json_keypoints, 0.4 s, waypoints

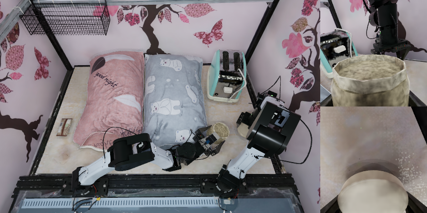R 252 -463 30, 4 3 -100, -57 -82 -5, 81. L 191 -282 105, 58 -81 5, -79 -58 -22, 82. Camera -175 -39 869, 57 1 -82, -1 -100 -2
{"right": {"points": [246.9, -466.4, 149.5, 280.8, -421.4, 32.0, 223.5, -504.6, 27.2]}, "left": {"points": [120.8, -184.2, 99.1, 150.6, -311.1, 94.0, 230.9, -252.0, 116.4]}}

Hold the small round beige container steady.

{"right": {"points": [240.1, -465.0, 137.3, 255.5, -437.8, 17.5, 221.3, -488.4, 17.2]}, "left": {"points": [119.9, -182.8, 117.4, 165.4, -297.6, 126.5, 213.3, -261.4, 138.2]}}
